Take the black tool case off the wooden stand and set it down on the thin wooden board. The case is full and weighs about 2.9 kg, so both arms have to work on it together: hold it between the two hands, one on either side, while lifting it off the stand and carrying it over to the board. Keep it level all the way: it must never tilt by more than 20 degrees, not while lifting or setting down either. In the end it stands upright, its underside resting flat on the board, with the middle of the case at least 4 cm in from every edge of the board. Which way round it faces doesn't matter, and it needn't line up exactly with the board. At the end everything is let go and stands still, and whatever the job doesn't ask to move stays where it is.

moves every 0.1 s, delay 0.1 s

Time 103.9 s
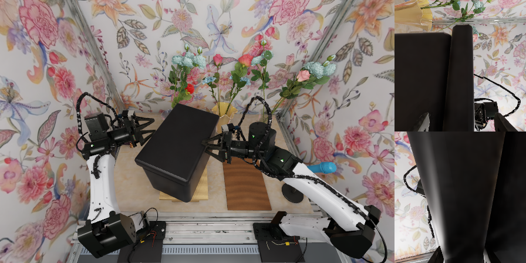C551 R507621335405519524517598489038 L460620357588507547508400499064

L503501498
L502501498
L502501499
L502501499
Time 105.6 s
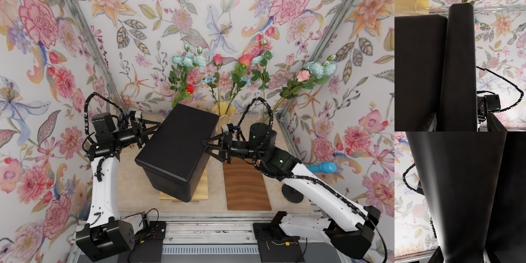C551 R507621335404516522514599491039 L466621354591507541509400497050

R495543510491501492500 L514502487498509497500
R496550510489501489500 L514502485497510497500
R496552511488502488500 L515502484496510496500
R495554511487502487500 L516502483496511496500
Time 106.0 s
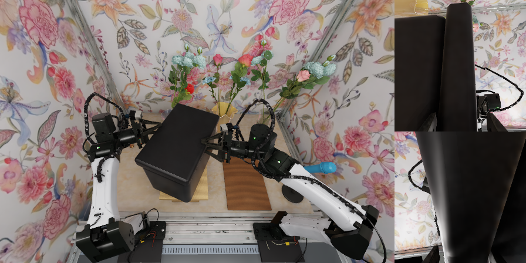C551 R507620335403511521510599494046 L466621354591507541510401495050

R495557512487503486500 L517502482495512495500
R495558512486503486500 L517502482494512495500
R495558512486503485500 L518502480494513495495
R495558513486504485500 L519502479493514494495
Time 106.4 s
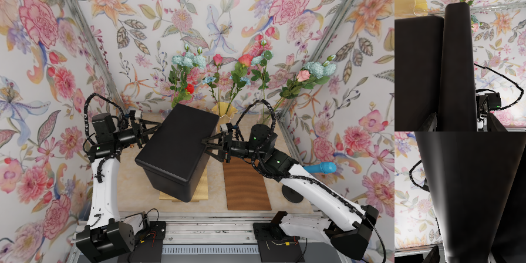C551 R507620335402510520509599494046 L466621354591507541511401493049

R495559513486504485500 L518501479493514494500
R494558513486504485500 L518500479494514494500
R494558513486504485495 L518500479494514494495
R494558513486504484495 L518500479494514494495
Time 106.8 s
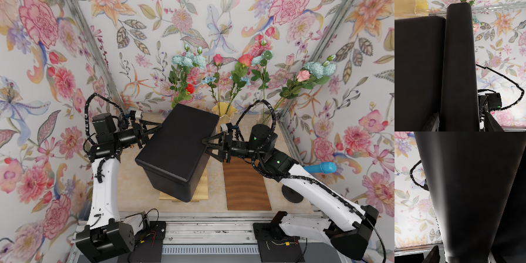C551 R507621335402510519509599494045 L467621354591507541511401493044

R494558513486504485492 L518500479493514494492
R494557513487504485492 L517500479494514494492
R494556513487504485492 L517499479494514494492
R494555513487504485492 L517498479494514493492
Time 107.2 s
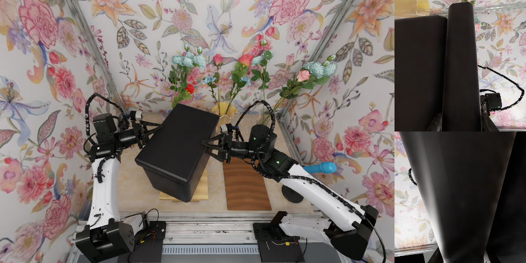C551 R507621335402510519509599494038 L467621354591508541511401494038

R494554513487504485495 L517498479495514494495
R494554513487504485495 L517498479494514493506
R494554513487504485506 L517498479494514493500
R494554513487504485500 L517499479494514493500
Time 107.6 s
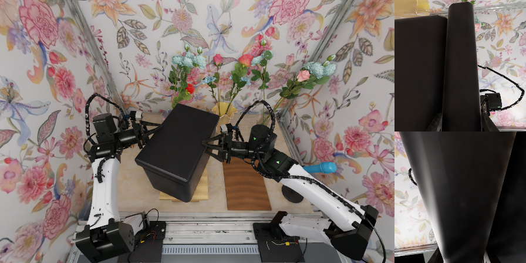C551 R507621335402510519509599494038 L467621354591508541511401494038

R494554513487504485500 L517499479494514494500
R494554513487504485500 L517498479494514494500
R494554513487504485500 L517498479494514494500
R494554513487504485500 L517498479494514494500
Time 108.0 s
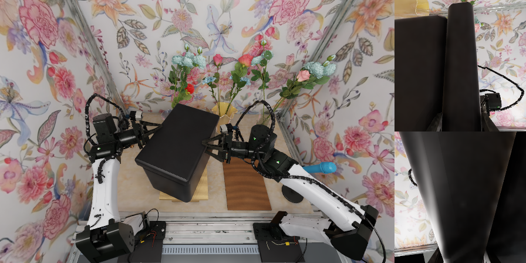C551 R507621335402510519509599494038 L467621354591507541511401493038

R494554513487504485500 L517498479494514494500
R494554513487504485500 L517498479495514494500
R495544514490505488500 L517487474499514495500
R495534513494505491500 L518477470504514496500
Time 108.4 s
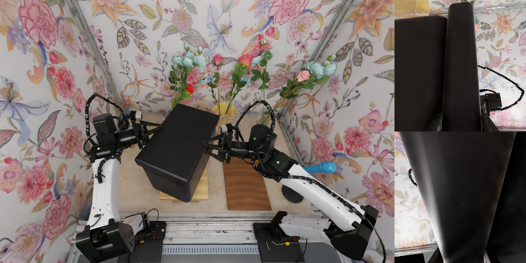C551 R507621335402510519509599494038 L467621354591507541511401493038

R497519511498505495500 L516474471506514497500
R499504508502504499500 L513472473508513498500
R500493506504504502500 L512470474510512498500
R504479503508503506500 L509467477513512499500
R507465498512502509500 L506464479516511499500
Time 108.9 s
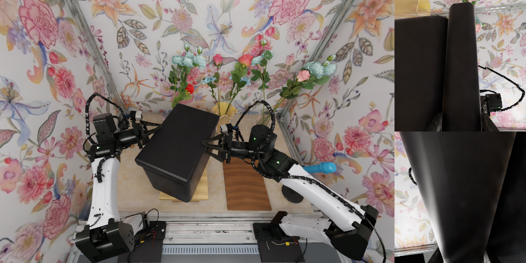C551 R507621335402510519509599494038 L467621354591508542512401494038

R508458496514502511500 L505463480518510500500
R507462496513502510500 L505466482516510499500
R506466497512502509500 L504470484514510498500
R505471498510502508500 L505473485511509498500
R504476499509502506500 L505477486508509497500
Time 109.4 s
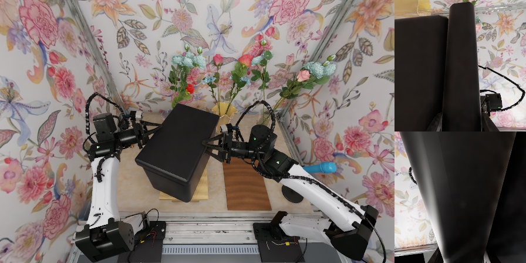C551 R507621335402510519509599494038 L467621354591509542512401494038

R504479499508502505500 L504480488507508497500
R503482499507502505500 L503483490505507497500
R503484499506502504500 L502486492504506497500
R503486499506502503500 L501488493502505497500
R500492502504502502500 L506487486501508496500
R498497505503503501500 L510486481501510495500
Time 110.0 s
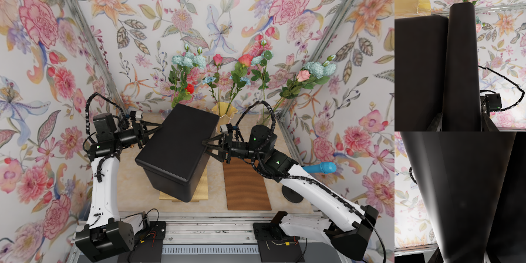C551 R507621335402510519509599494038 L467621354591509542512401495038

R497500507503504500500 L513485477500512494500
R496503509502504499500 L515484474500513494500
R495505510501504499500 L517484471499514494500
R494507511501504499500 L518484469499515493500
R493507511501504498500 L519484468499515493500
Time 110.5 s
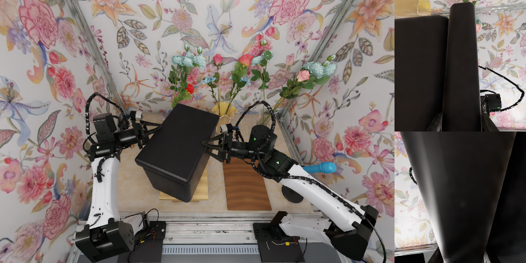C551 R507621335402510519509599494038 L467621354591509542512401495038

R494509510501504498500 L517485471498515493500
R494510510500504498500 L516487473498515493500
R494511509500503497500 L515488476498515493500
R494511509500503497500 L515488476498514493500
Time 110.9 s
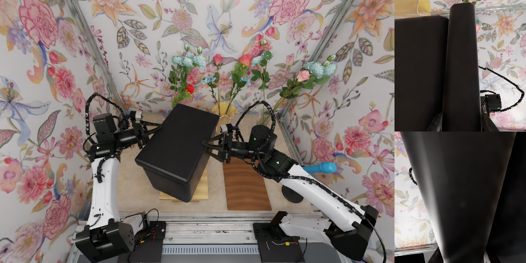C551 R507621335402510519509599494038 L467621354590508542512401495038

R494511509500504497500 L515488476497515493500
R494511509500503497500 L515488476498515493500
R494511509500503497500 L515488476498515493500
R494511509500503497500 L515488476497515493500
R495510509500503497500 L515488476497514493500
R495511509500503497500 L515488476498514493500
R495511509500503497500 L515488476498514493500
R495511509500503497500 L515488476498514493500
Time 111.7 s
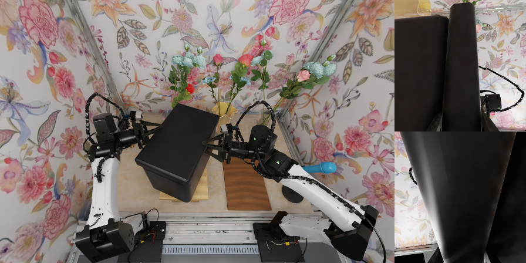C551 R507621335402510519509599494038 L467621354590509542512401495038

R495510509500503497500 L515488476498514493500
R495510509500503497500 L515488476498514493500
R497504508501503499500 L512487478500513494500
R498499506502503500500 L510486481502511496500
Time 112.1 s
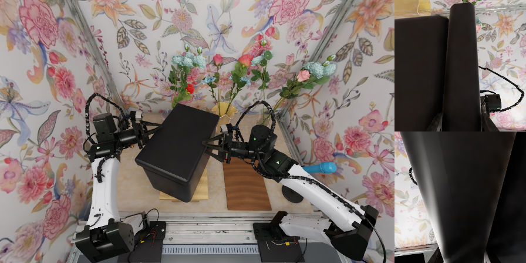C551 R507621335402510519509599494038 L467621354590508542512401495038

R500495505503503501500 L509485483504510497500
R500495505503503501500 L509485482504510497500
R501492504503503502500 L508484484505509497500
R502489504504503503500 L506484485506508498500
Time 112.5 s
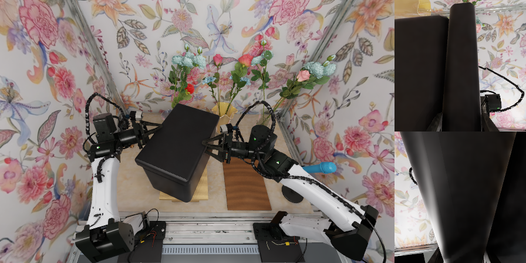C551 R507621335402510519509599494038 L467621354590509542512401495038

R502486503505503503500 L505483486507507498500
R503484502505503504500 L504482487508506499500
R504481501506503505500 L503482489509506500500
R505479501506503505500 L503482489509505500500
R505479501506503505500 L503481489509505500500
R505480501506503505500 L503482489509505500500
R505479501506502505500 L503482489509505500500
R504480501506502505500 L503482489509505500500
R504480500506502505500 L503482489509505500500
R504479500506502505500 L503482489509505500500
R504480500506502505500 L503482490509505500500
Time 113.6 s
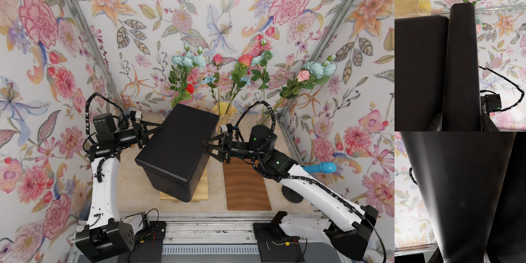C551 R507621335402510519509599494038 L467621354590509542512401495038

R504480500506502505500 L503482490509505500500
R504480500506502505500 L503483490509505500500
R503480500506502505500 L503483491509505500500
R503481500506502505500 L504483492509505500500
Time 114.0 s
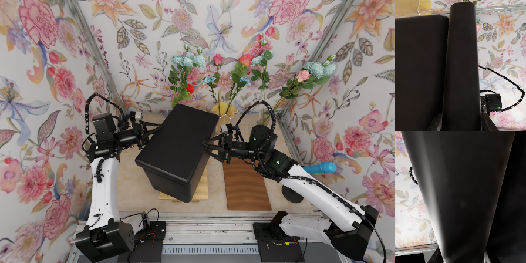C551 R507621335402510519509599494038 L467621353590509542512401495038

R503481500506502505500 L504484492508505499500
R502482500505501505500 L503486493508505499500
R502482498505500505500 L503488493507505499500
R501483497505499505500 L503489492506505499500
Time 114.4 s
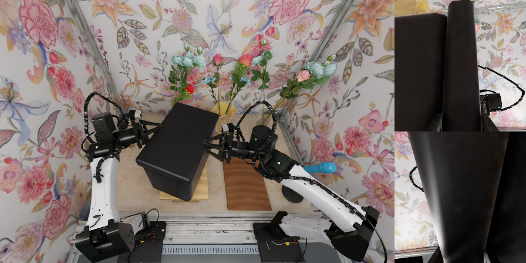C551 R508621336403510522509599495038 L467620353590509542513401493038

R501483497504499505500 L504490492505505499500
R500484497504498505500 L504491492505505499500
R500484497504498504500 L503492492504505498500
R499485498504498504500 L503494492503505498500
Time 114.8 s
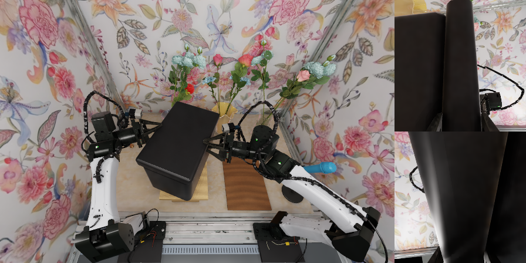C551 R508620336403509523508600496038 L467619353591508541513401490038

R499486498504499504500 L502495493502504499500
R499489499503499504500 L502498493501504498500
R499489499503499504500 L502499493500504498500
R499490499503499504500 L502500494500504498500
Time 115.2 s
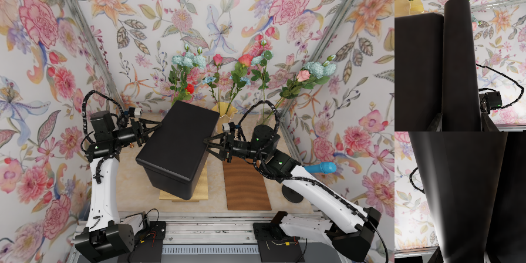C551 R508619336403508523508600496038 L467617353591507541513402488038

R499490499503499503500 L502500494500504498500
R499490499503499503500 L502500494500504498500
R496483501506498505500 L509497485497508496500
R493477502509498506500 L514494479496510495500
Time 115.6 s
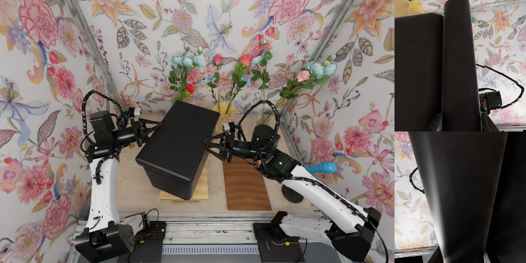C551 R508619336403508523508600496038 L467617352591507541513402487038

R491473503510498506500 L518493474494512494500
R489472505512498507500 L519493472493514493500
R487473507513499507500 L520495471492515493500
R487474510512499507500 L518497477490512493500
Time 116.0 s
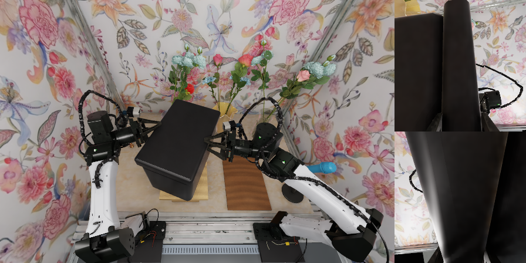C551 R509616334402508520507600496038 L467614351590506542512402487038

R487474511512499506500 L517497481488510493500
R486474512512499506500 L517496482487509493500
R486475512512500506500 L516495482487509494500
R485477513512501506500 L516496482487510495500
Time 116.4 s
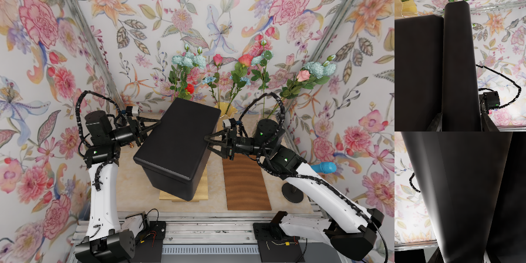C551 R508612333402508518507600496038 L467612350590504543510401489038

R485478513512502506500 L516496483488510495500
R485480513513502507500 L516496483489511495500
R485483514513502507500 L516499484489511495500
R485485515513502507500 L516501484489511495500
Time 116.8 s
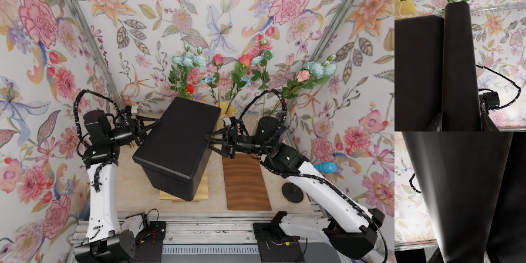C551 R509610333402508517508600495038 L467610350590504544509401490038

R485485514513502507500 L516500484489511495500
R485484514513502507500 L516501484489511496500
R485485515513502507500 L516500484489511496500
R485485515513502507500 L516500484489511495500
R485486515513502506500 L516502485489511495500
R485486515513502506500 L516503485489511495500
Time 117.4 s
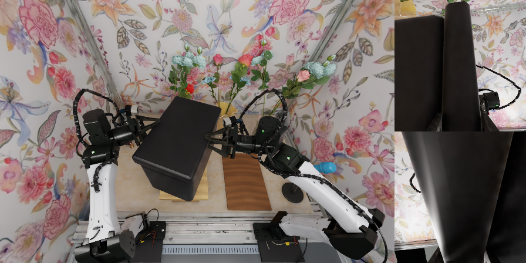C551 R509610333402508517508600496038 L467609350590504544510401490038

R485487515512502506500 L516503485489511495500
R485487515512502506500 L516503485489511495500
R489486513512502505500 L519501484486511495500
R494486511512502504500 L522498483484510496500
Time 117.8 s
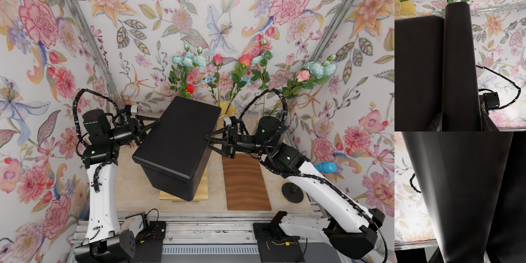C551 R509610333402508517507600496038 L467609350590504544509401490038

R504488513512505504500 L532498484483515496500
R514492516513508503500 L541500487483520497500
R524499519512511502500 L551506489482526497500
R530504523512512501500 L555510491480529497500
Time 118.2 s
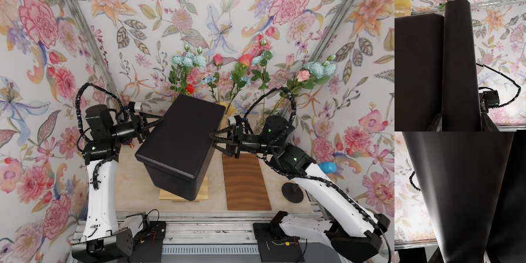C551 R513607332402507519507600496038 L473606350592505538510401490038

R524506525513512501500 L548512490481525498500
R525507529513513500500 L547512490481524498500
R527508530513513499500 L548510489483524499500
R528509530512513499500 L548508489484524500500
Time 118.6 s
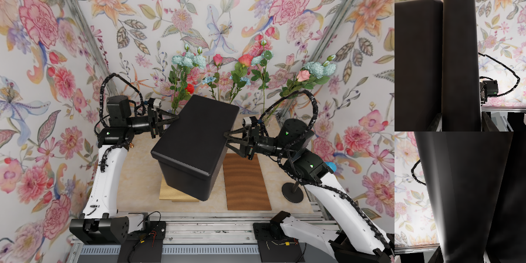C551 R525607333404507528506600496037 L485608352598507520509401494038

R532509532512515498500 L552507489484525500500
R534510534511515497500 L552508487484524501500
R532512533510514496500 L549509485483523502500
R534514534509514496500 L550509485483523502500
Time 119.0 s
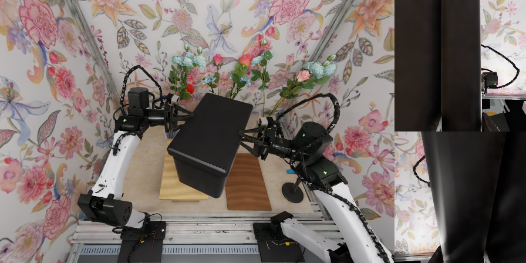C551 R538606335408505539505600498037 L498608355600509503509401493038

R535516533508513495500 L552510485484523503500
R533518532506512495500 L549511483483522503500
R536519533505513495500 L551511481482521504500
R538520535505513495500 L552512479482521504500
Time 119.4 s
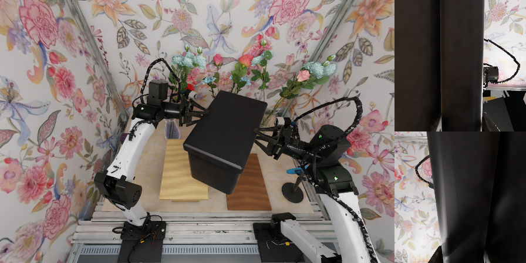C551 R549606337413504549505600500037 L511607358599510489509401492038

R538520536504513495500 L550511477482521505500
R541523538504514495500 L552514477483518505500
R542527539503514495500 L553518476483515506500
R539529538502513495500 L549520474483513506500
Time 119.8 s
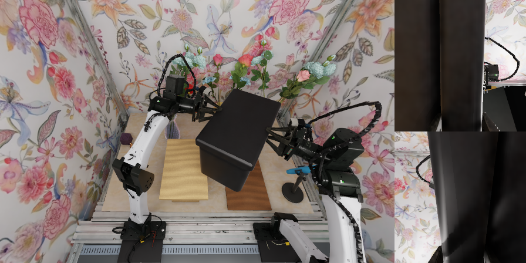C551 R560606338418503557505600501037 L523608362597510479508401490038

R539537538502513496500 L551525478486509506500
R539545539502514495500 L553530480488505506500
R534556537502512495500 L549540479490503505500
R529563535501510496500 L544548477489503505500
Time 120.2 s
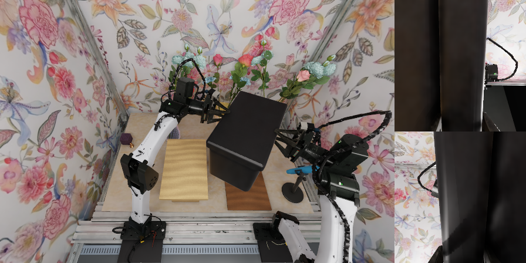C551 R569611340424503565505600502037 L532613364597509476507401491038

R522554532501507496500 L536538473490502505500
R515548525503505495500 L529531468492502505500
R510542519507503494500 L525524463496503503500
R506536515508501493500 L522517461498504501500
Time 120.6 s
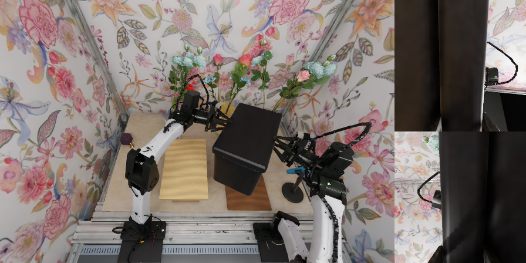C551 R574627345429506570503600495037 L536630367597510477510401499039

R505541513507500494500 L522522462498504502500
R504545513505500495500 L523527463497504502500
R503542511505500495500 L523524464497504502500
R502545510504499495500 L523528465496504503500
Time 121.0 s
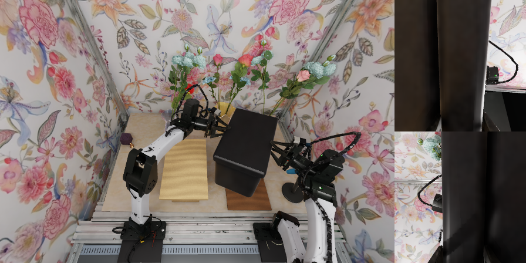C551 R575637346431505572505600497037 L536641366597510477509400497039

R500547508505499496500 L523529466497504502500
R499540507505498495500 L523522467498504502500
R499539505504498496500 L524522468498504502500
R498537505503497496500 L524520470497504502500
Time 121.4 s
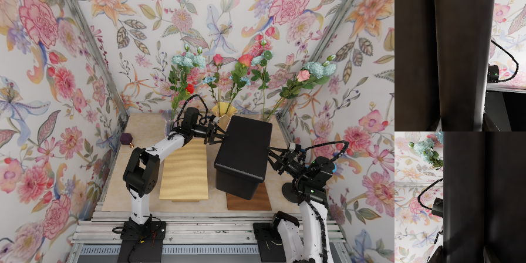C551 R576648347432505573505600498037 L536651365597510477510400498039

R497534504504497496500 L524517471498504502500
R496533503502496497500 L525516472497504502500
R496536502499497498500 L525520474495503504500
R496541502496497499500 L526526476493503505500
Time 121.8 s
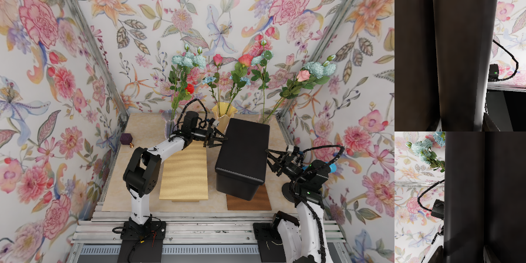C551 R576652348432504574507600501038 L536655364597510477509400497039

R496539502495497500500 L526524476493503505500
R496541501492497501500 L526528477490502507500
R495540501490497502500 L525528478489501508500
R495540500489496503500 L525529478489501509500
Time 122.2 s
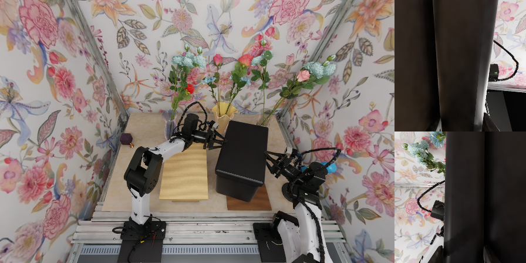C551 R577656348433505574506600499038 L536659363597510477510401498039

R495541500488496503500 L525531479488500510500
R495543499487496504500 L525534479487500511500
R494545499486496504500 L525537480486500511500
R494544498486496504500 L524539480484499512500
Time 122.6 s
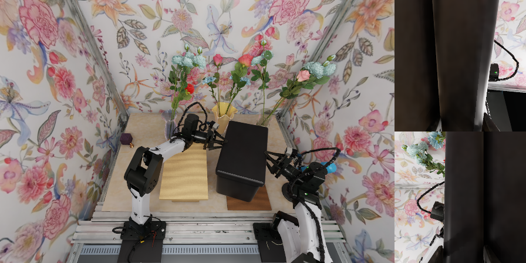C551 R577657348434505575506600499037 L536660363597510477510401498039

R493543498486496505500 L524542480483499513500
R493543498486496505500 L523545480482499514500
R492542498486495505500 L523545480482499514500
R492542497486495505500 L523545480482499514500
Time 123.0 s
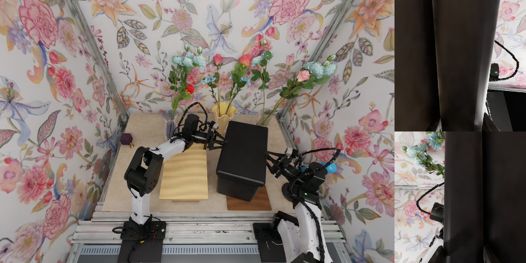C551 R577657348434505575507600499037 L536660363597510477510401498039

R492542497486495505500 L523545480482499514500
R492542497486495505500 L523545481482499514500
R492542497486495505500 L523545481482499514500
R492542497486495505500 L523545481482499514500
R492542497486495505500 L523545481482499514500
R492542497486495505500 L523545481482499514500
R492542497486495505500 L522545481482499514500
R496547494485495509500 L523545484485497516500
R500551493484495512500 L524545487487496518500
R502554491483495515500 L524545489488495520500
R499553492482495514500 L521546491488494519500
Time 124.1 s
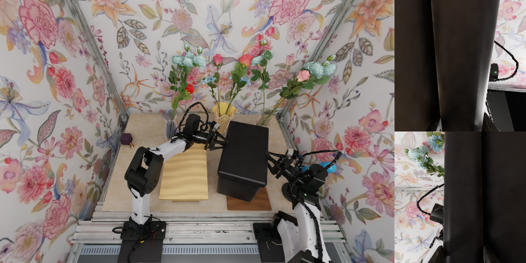C551 R579658348435503576504600499037 L538660362596512476512401497038

R496550493482495513500 L515547495487494518500
R495548494482496512500 L510547498487493517500
R496548495482497511500 L507547500487492517500
R497548496481497511500 L506548503487491516500
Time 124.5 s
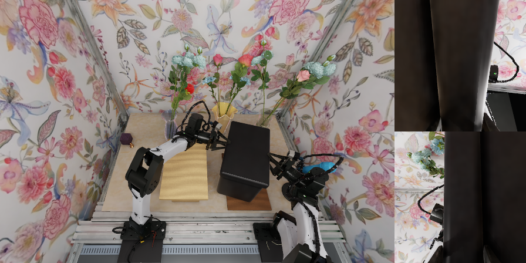C551 R581660348436501576501600500037 L539659362596515477514401496038

R498549497481498511500 L504548505487490516500
R498549497481499511500 L503548507486490517500
R498549497481499510514 L503548507487490517514
R498549497481499510509 L503548507487490517508
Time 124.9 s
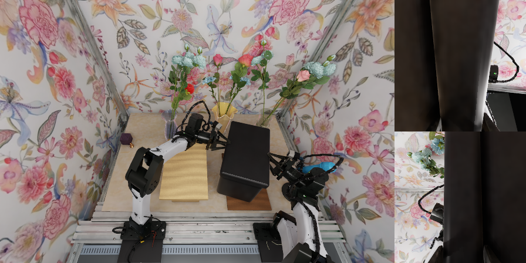C551 R581659348435501576501600500039 L539659362596515476514401495040

R498550497480499511505 L503550507486489517500
R499554498478499512500 L503554508484488518500
R499554498478499512500 L503553507484488518500
R498553498478499512500 L503553508484488518500
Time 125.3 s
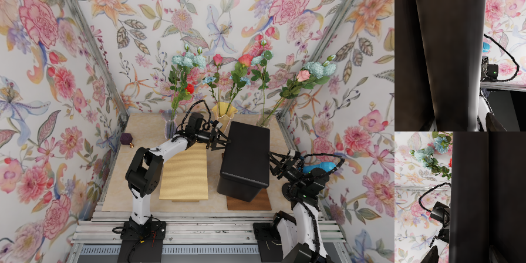C551 R581658348435499576502600503047 L539658361596514476513401493048

R498551497479500511500 L503552508484488517500
R498550497478500512500 L502551508485488517500
R498549497477501513500 L502551508485489517500
R498549498476501513500 L502550507485489517500
